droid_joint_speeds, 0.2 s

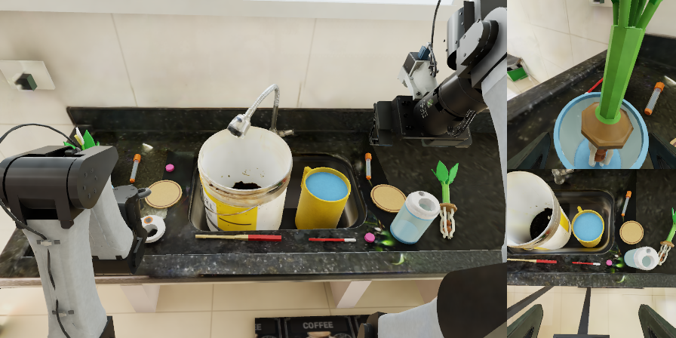R joints -13 78 99 -84 -7 -11, 276 -274 369, 47 2 -88, -1 -100 -2, 92. L joints -1 118 22 76 -39 -13, 372 331 95, 74 62 -26, 65 -76 0, 92. Camera -120 6 702, 70 -6 -71, -4 -100 4

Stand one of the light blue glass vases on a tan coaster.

[0.00, 0.00, 0.00, 0.00, 0.00, 0.00, 0.00, 0.06, 0.11, 0.07, 0.06, 0.06, 0.03, 0.00]
